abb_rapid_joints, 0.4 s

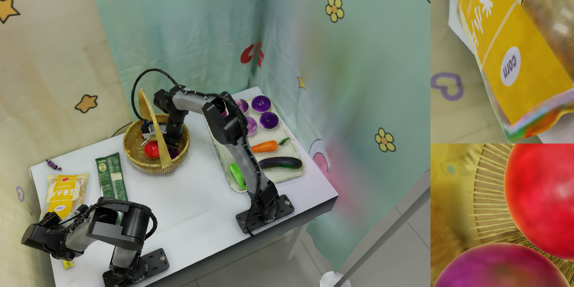R joints 21 127 101 -68 -26 -41, 354 -15 63, -22 38 -90, 83 -41 -38, 68. L joints 58 72 20 8 38 111, 238 418 81, 82 16 -55, -50 -26 -83, 60. Camera -417 143 1164, 54 -24 -81, -42 -91 -1
T_ROB_R: MoveAbsJ [21.2,126.6,100.7,-68.3,-25.9,-40.7], vmax, fine, tool0;
T_ROB_R: g_MoveTo 68.4;
T_ROB_L: MoveAbsJ [58.3,72.1,20.3,7.7,38.0,111.5], vmax, fine, tool0;
T_ROB_L: g_MoveTo 60.2;

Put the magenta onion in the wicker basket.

T_ROB_R: g_MoveTo 83.4;
